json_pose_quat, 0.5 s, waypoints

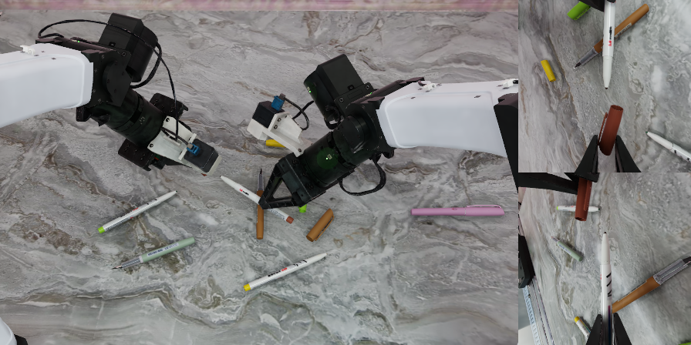R 273 -2 59, -14 69 -71, 64 -48 -60, 9. L 340 118 69, 9 -48 -87, -79 50 -36, 14. Camera -111 0 724, 54 2 -84, 2 -100 -1
{"right": {"position": [0.273, -0.002, 0.059], "rotation": [0.375, -0.859, -0.342, -0.067], "gripper": 0.009}, "left": {"position": [0.340, 0.118, 0.069], "rotation": [0.069, 0.439, -0.863, 0.243], "gripper": 0.014}}

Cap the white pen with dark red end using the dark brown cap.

{"right": {"position": [0.275, 0.004, 0.070], "rotation": [0.390, -0.854, -0.339, -0.068], "gripper": 0.000}, "left": {"rotation": [0.070, 0.438, -0.862, 0.243], "gripper": 0.000}}
